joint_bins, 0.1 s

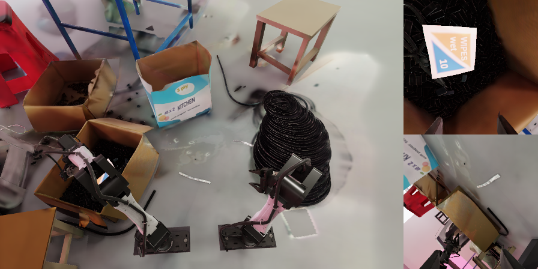R joints -46 106 46 -50 -56 15, 245 -223 220, 47 71 -53, -75 0 -66, 55. L joints 46 119 89 -35 4 -85, 348 523 252, 34 28 -90, 67 59 44, 50. Camera -149 1 1165, 56 -1 -83, -5 -100 -2

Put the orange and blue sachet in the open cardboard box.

128 128 128 128 128 128 154 128 127 126 130 128 128 140
